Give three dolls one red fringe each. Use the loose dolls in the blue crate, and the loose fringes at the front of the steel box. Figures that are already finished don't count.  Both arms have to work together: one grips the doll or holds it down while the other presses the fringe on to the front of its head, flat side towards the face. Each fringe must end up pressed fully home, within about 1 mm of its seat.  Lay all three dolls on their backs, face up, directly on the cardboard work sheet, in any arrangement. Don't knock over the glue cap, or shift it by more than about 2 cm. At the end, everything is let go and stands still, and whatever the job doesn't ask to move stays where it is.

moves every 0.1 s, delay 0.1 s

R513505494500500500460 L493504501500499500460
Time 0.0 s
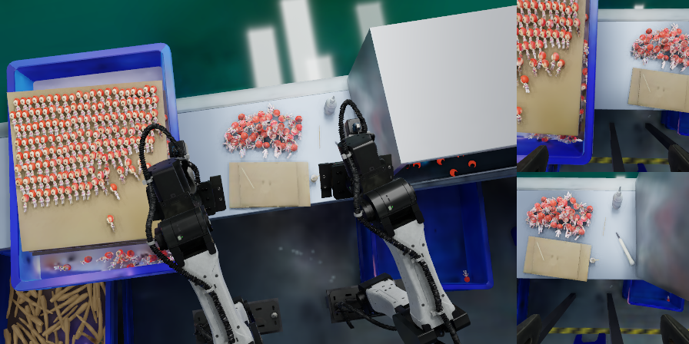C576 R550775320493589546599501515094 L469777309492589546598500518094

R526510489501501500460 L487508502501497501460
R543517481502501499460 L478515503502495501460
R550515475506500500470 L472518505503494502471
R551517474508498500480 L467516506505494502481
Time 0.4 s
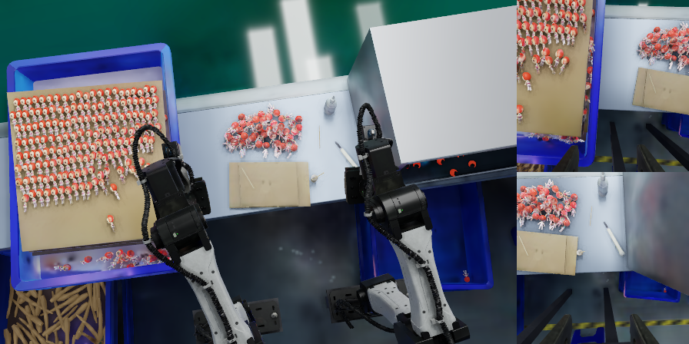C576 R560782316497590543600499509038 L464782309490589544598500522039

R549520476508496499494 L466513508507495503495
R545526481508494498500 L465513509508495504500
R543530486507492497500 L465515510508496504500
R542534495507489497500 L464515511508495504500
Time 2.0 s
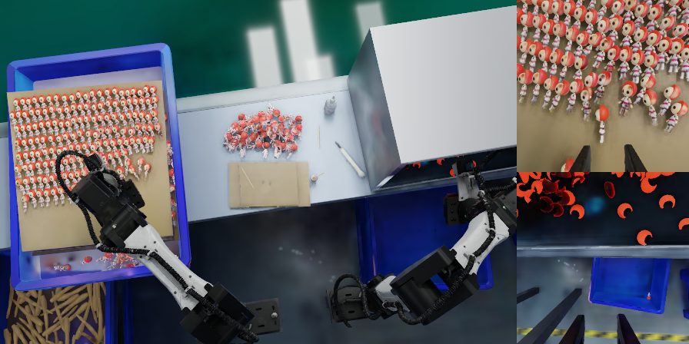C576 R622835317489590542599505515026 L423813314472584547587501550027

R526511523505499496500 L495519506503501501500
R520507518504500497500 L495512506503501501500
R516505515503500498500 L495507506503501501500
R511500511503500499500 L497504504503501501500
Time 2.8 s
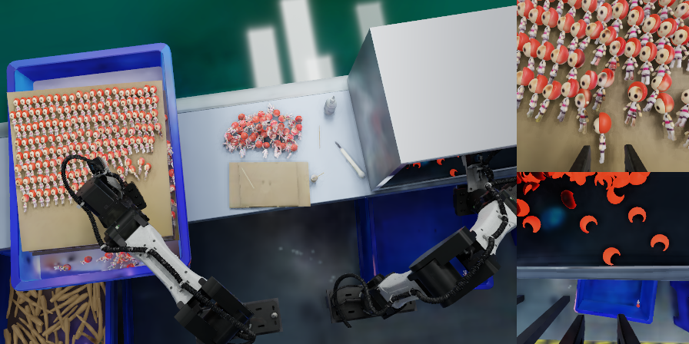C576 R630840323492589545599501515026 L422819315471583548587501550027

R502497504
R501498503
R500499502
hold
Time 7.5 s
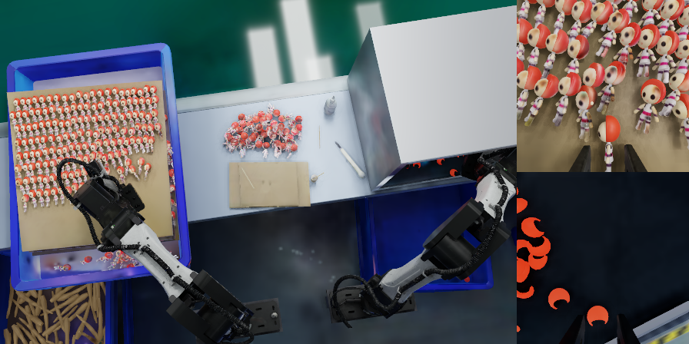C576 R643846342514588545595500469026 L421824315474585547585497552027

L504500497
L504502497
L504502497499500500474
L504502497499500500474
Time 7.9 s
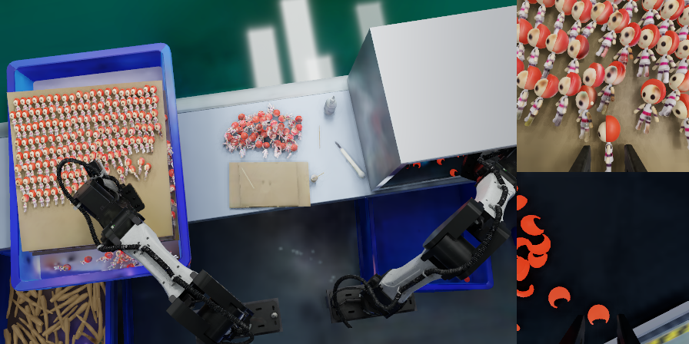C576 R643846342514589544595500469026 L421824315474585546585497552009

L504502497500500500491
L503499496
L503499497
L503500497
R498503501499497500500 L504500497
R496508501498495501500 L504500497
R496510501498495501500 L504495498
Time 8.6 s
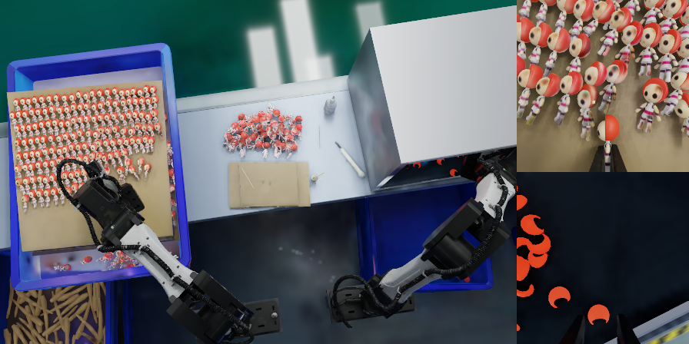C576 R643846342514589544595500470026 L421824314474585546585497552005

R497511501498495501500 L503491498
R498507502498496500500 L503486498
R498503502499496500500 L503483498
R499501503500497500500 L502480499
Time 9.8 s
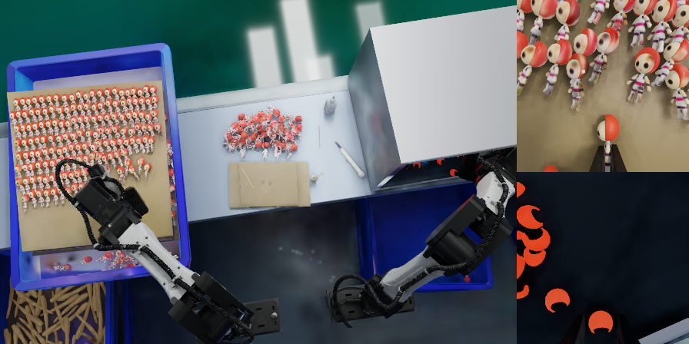C576 R642849343512589544597500474026 L425824311482590539585494553005

R498502499 L485471514509500510497
R498502499 L485471514509500510497
R499502499 L485473512508500510497
R498502499 L487476511508500509497
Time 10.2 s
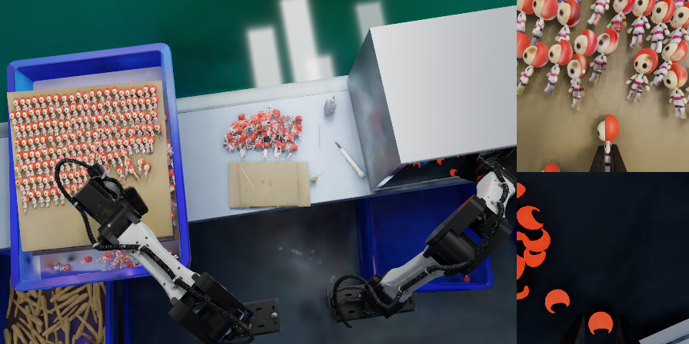C576 R642849343512589544597500474026 L425823311482590540585494553005

R498502499 L489480510507500508497
R498502498 L492484507505500506497
R498502498 L494489505504500504497
R498502498 L496494503502500503497
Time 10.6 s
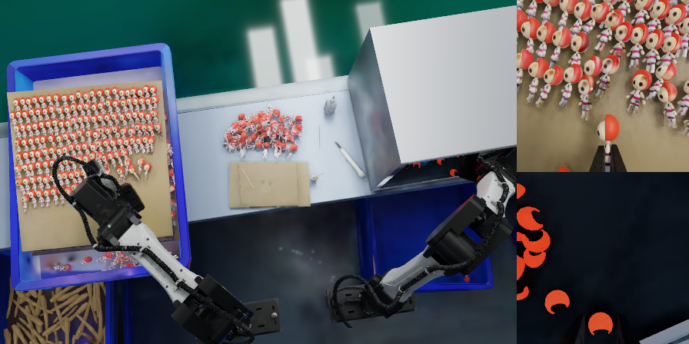C576 R643849343512589544597500474026 L422818313477587544585496552005

R498502498 L499498501
R498502498
R498502498 L500502499
R499502498 L501502498
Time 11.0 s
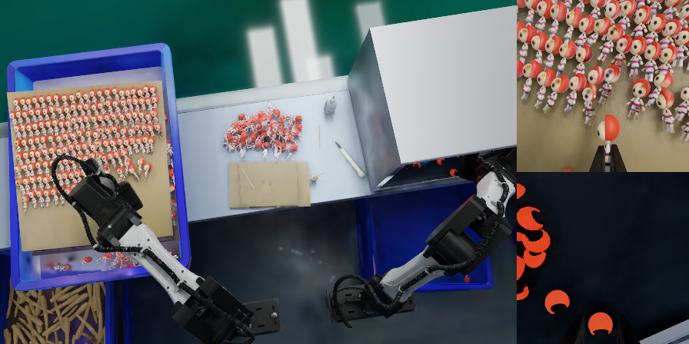C576 R643849343512589544597500474026 L421817314475585546585497552005

R499502498 L501502499
R498502498 L501502499
R499502498 L501502499
R498502498 L501502498
R498502498 L500502498
R498502498 L501502499
R498502498498500500495 L501502499
R498502498498500500495 L501502499
R499502498498500500495 L501502499
R499502498499500501495 L501502499
R500502497499500500495 L501502499
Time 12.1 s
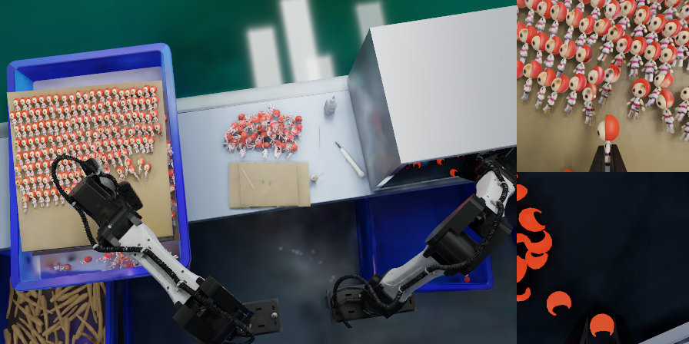C576 R642849343512589544597500475019 L421817314475585546585497552005

R501501497499500500495 L501502499
R501502497499500500495 L501502499
R501501497499500500495 L501502499
R501501497499500500495 L501502499
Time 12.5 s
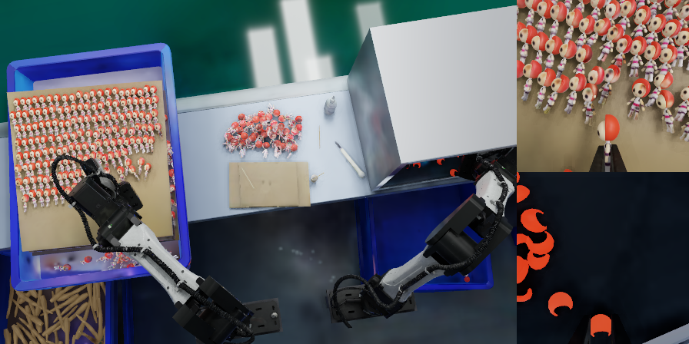C576 R642849343511589544597500475016 L421817314475585546585497552005

R501496498499501500509 L501502499
R501491498
R502485495502500499500
R503479491505500499500
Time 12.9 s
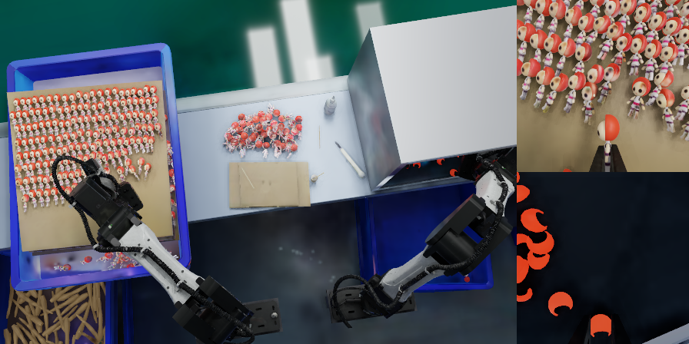C576 R642849343511589544597500475016 L422817314475586545585497552005

R503480491505500499500
R501480493505500499500
R503480497504501498500
R504480498504501497500
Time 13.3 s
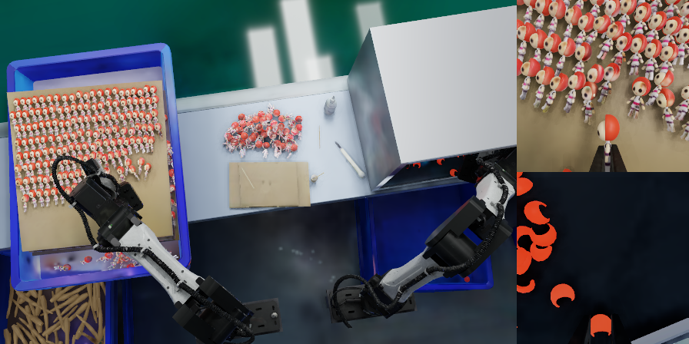C576 R641849342510589544597501475016 L422817314475586545585497552005

R504480498504501497500
R504480498504501497500
R505481500504500497500
R507482503504500497500
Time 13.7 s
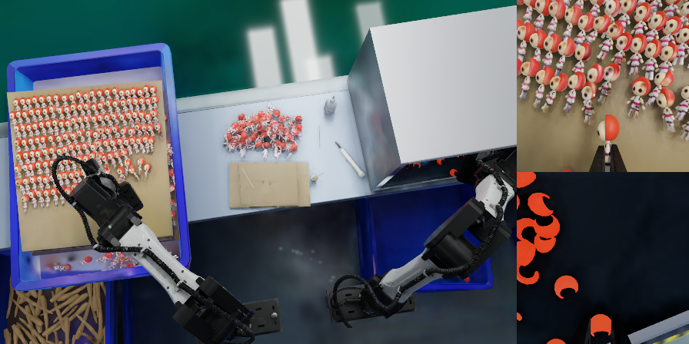C576 R640848340510590544597502475016 L422817314475586545585497552005

R506486505504500497500
R504490506503500498500
R503494506503499498500
R503495505
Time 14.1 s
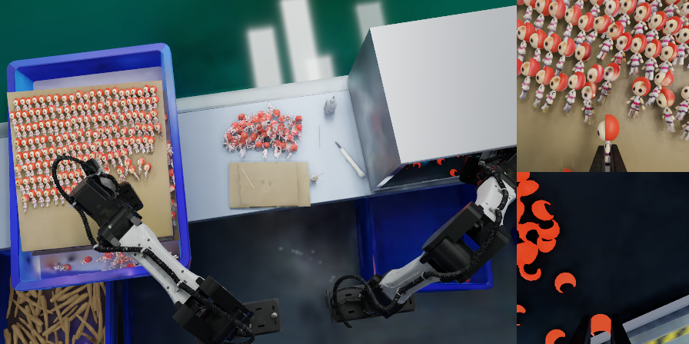C576 R641846340511589545597501474016 L422817314475586545585497552005

R503496505
R503496505
R503496504
R503496504
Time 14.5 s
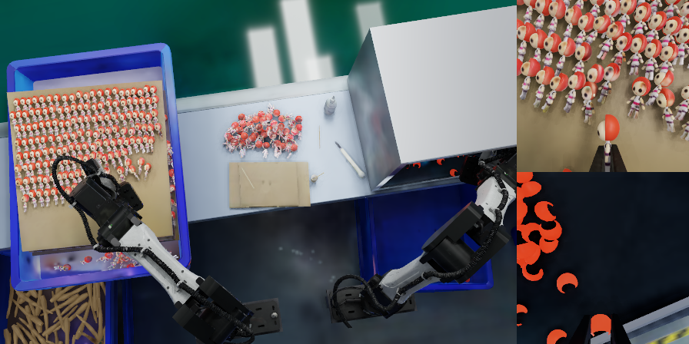C576 R641846340511588545597501475016 L422817314475586545585497552005

R503496504
R503497503
R502498502
R501499502
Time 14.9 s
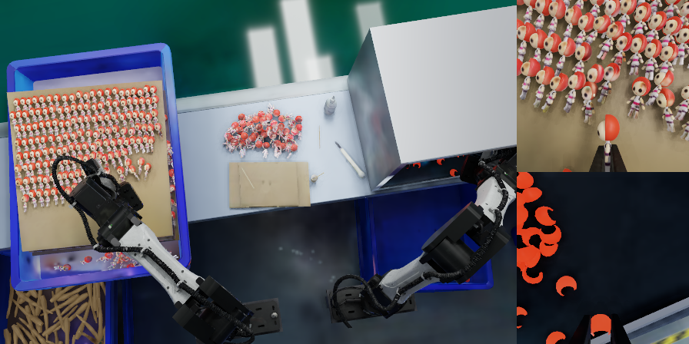C576 R642845341512588547597501475016 L422817314475586545585497552005

hold
hold
hold
R504496487503500500500 L512497501500503505497
R507492474505500499500 L525495501499505511497
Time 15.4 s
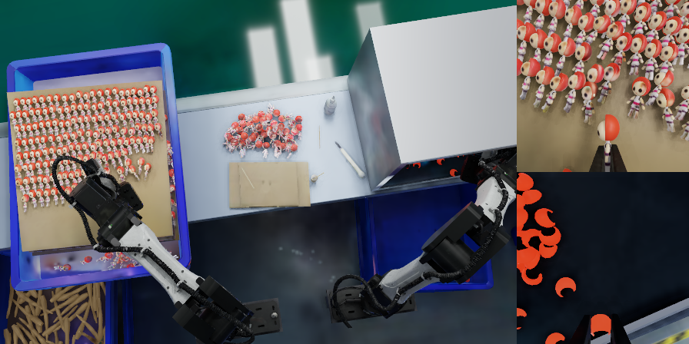C576 R642845341512587547597500475016 L422817313475586545585497552005

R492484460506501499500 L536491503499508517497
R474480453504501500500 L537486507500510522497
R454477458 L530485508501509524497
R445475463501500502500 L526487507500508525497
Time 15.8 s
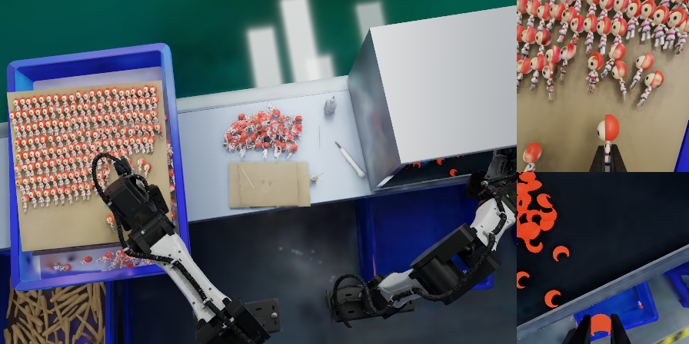C576 R640834328518582554596497472016 L438815313467582547590512542000

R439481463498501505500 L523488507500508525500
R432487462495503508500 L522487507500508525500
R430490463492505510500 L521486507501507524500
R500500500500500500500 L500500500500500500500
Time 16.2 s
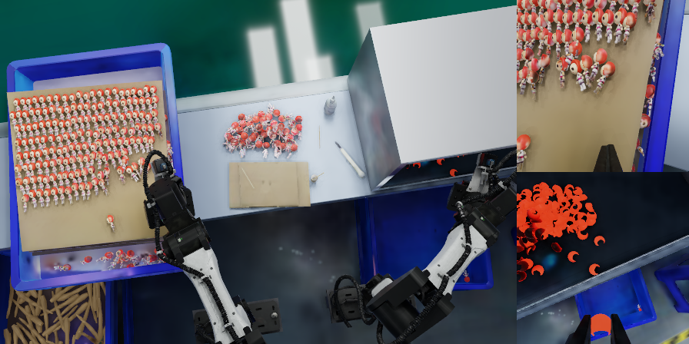C576 R625821321520577560596494474016 L448814314457575550590530532000

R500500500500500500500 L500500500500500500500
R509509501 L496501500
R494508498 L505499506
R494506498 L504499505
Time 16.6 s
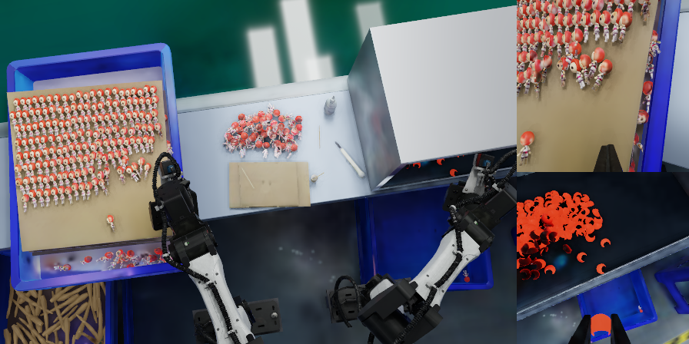C576 R624817321522576562596494474016 L449814313455574551589532531000

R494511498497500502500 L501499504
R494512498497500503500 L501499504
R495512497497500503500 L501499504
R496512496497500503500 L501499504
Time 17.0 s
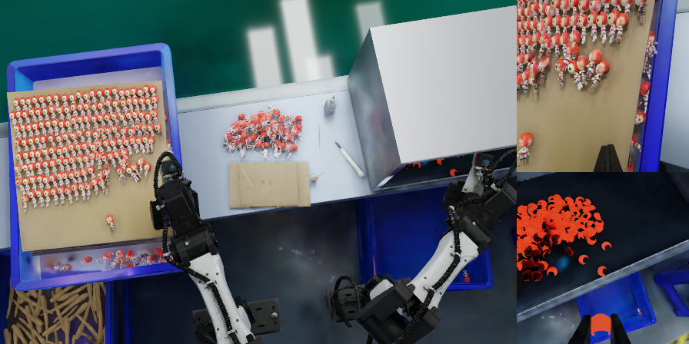C576 R623817322522575562596493475016 L449814313456574551589532531000

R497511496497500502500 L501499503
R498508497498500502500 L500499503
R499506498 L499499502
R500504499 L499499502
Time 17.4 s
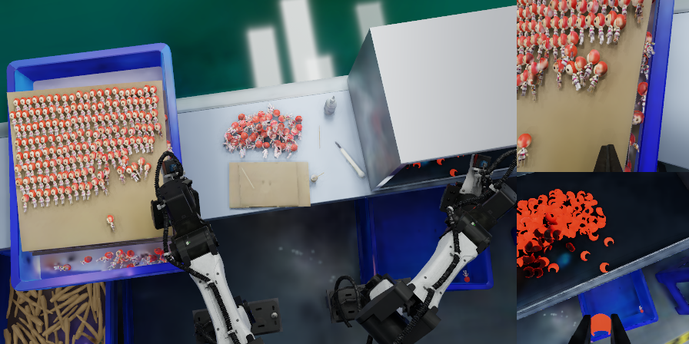C576 R622818321521576561597494475016 L449814313456574551590532530000

R500504499 L499498502
R500504499 L499498502
R500503499
hold
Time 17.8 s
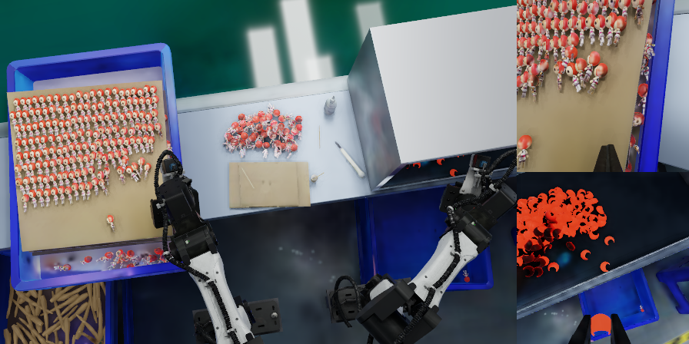C576 R622819321520577561597494475016 L449814314456574551590532530000

hold
hold
L501500503499504497517
L502500507499509494517
L500498514498514491513
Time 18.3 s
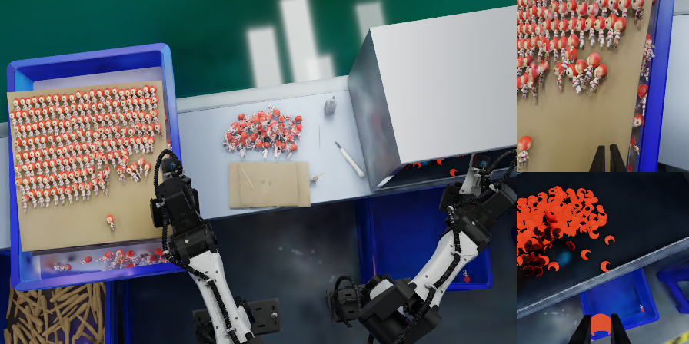C576 R622819321520577561597495475016 L449813315458575552591531528017

L499498517497518488500
L496498521497522486500
L495498521497524485500
L494499519497524485500
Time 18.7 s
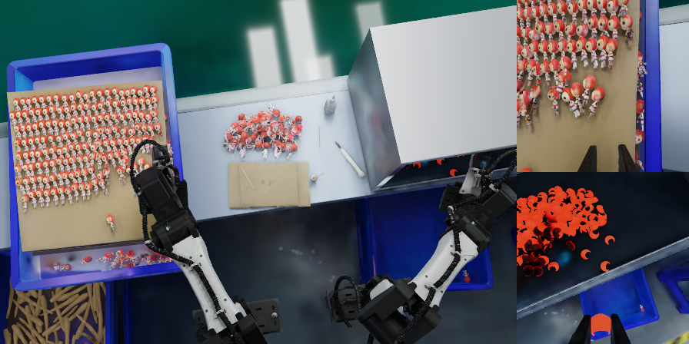C576 R622819321520577561597495475016 L445811321472579555596523517017

L495500516497524485500
L497504512497523486500
L499507509497521487500
L504516503497517488500
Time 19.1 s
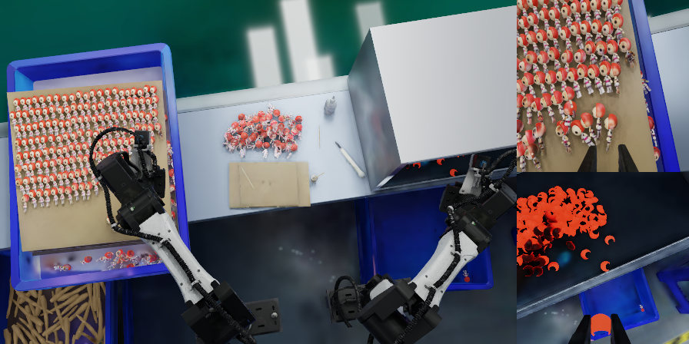C576 R622819321520577561597495475016 L438809329491582557599512498017

L507522500498513490500
L510524496499509492500
L509522496499506494500
L508519495499504494500
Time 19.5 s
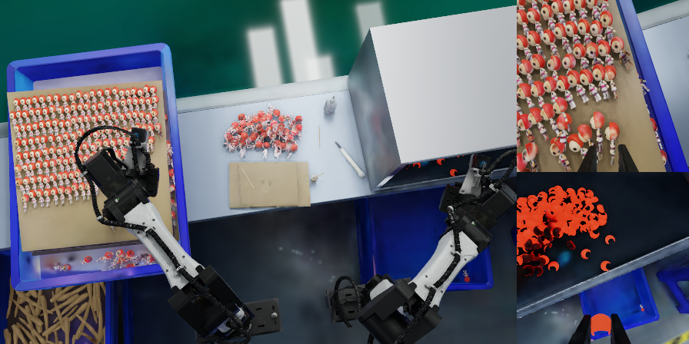C576 R622819321520577561597495475016 L438813330502583556599507487017

L506516496499503495500
L505513497500503495500
L505512496500502496500
L505512496500502496500
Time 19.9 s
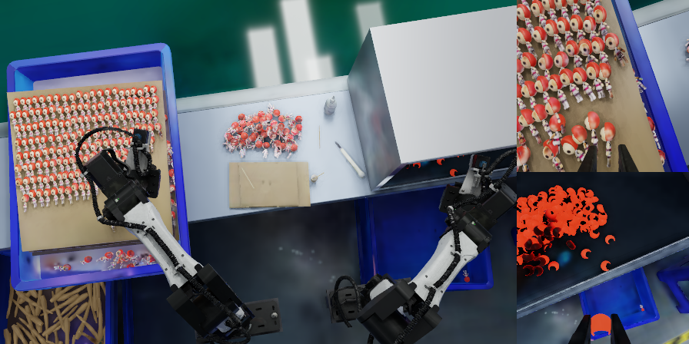C576 R622819321520577561597495475016 L438815330503583555599506486017

L505512496500502496500
L504509497500501496500
L502505499
L501502500
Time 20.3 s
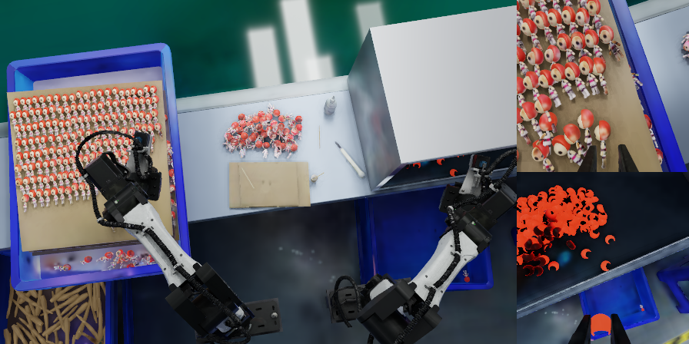C576 R622819321520577561597495475016 L439817329506583555599502485017

hold
hold
hold
L499504498499498499500
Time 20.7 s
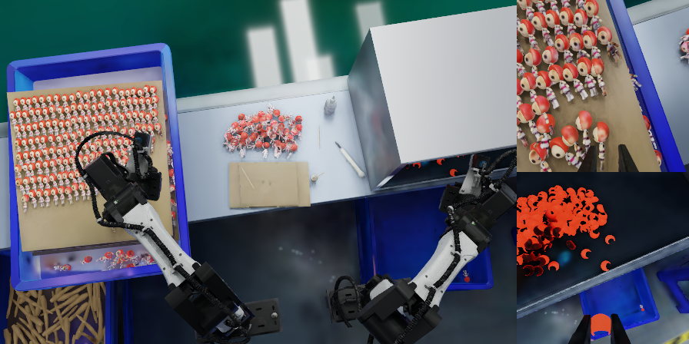C576 R622819321520577561597495475016 L440817329507583555599502485017

L498506496498497498500
L498507495498496497500
L497507495498495496500
L498507495498494496500
L498506495498493495500
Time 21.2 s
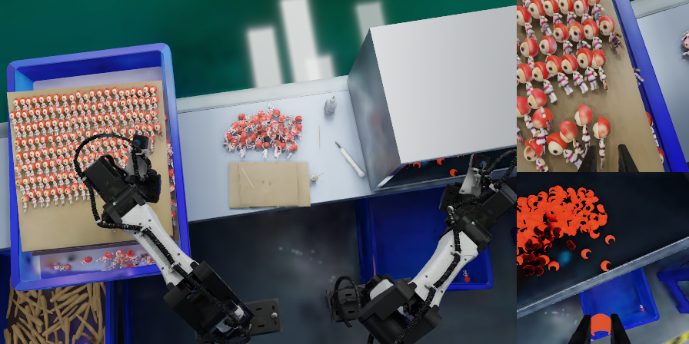C576 R622819321520577561597495475016 L439820327507584554599500487017

L499504497498495496500
L499501498499496497500
L500500499499497498500
L500499499499497499500
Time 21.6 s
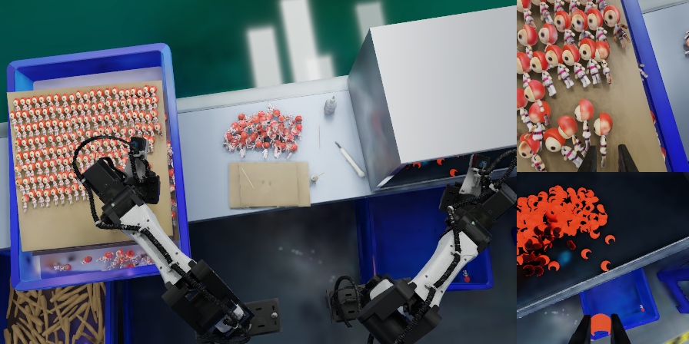C576 R622819321520577561597495475016 L439821327508584553599497489017

L501499499499497499500
L501503499499497498500
L500505498498498498500
L500506498
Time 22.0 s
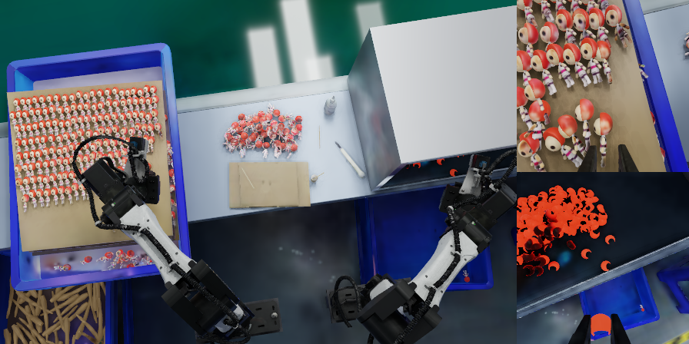C576 R622819321520577561597495475016 L439821327508584553600496491017

L500508498498500499500
L500509497497500498500
L500507498
L500507498
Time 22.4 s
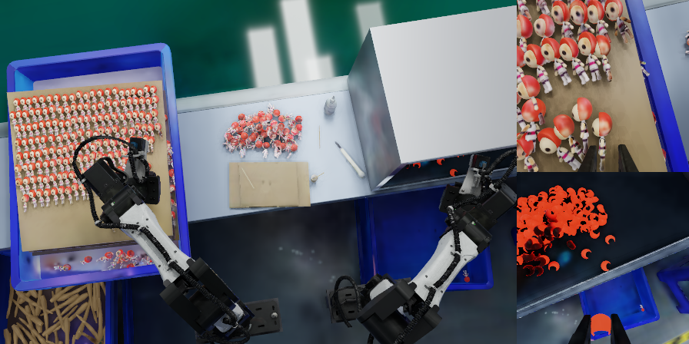C576 R622819321520577561597495475016 L439823326509585552599495491017

L500506497
L500505497
L500504498
L500503498
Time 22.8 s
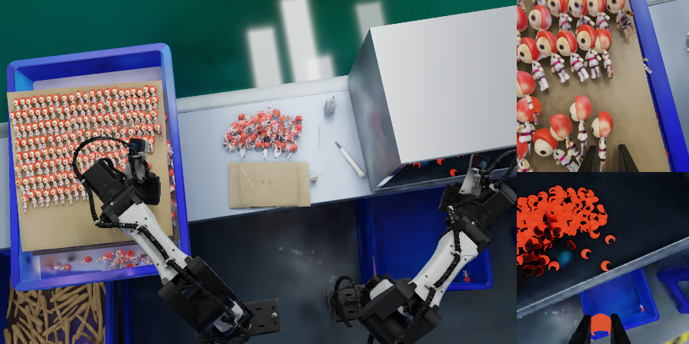C576 R622819321520577561597495475016 L439824326510585551599494492017

L500503498
L501503498
L501503498
L501503498
L501503498
L501503497
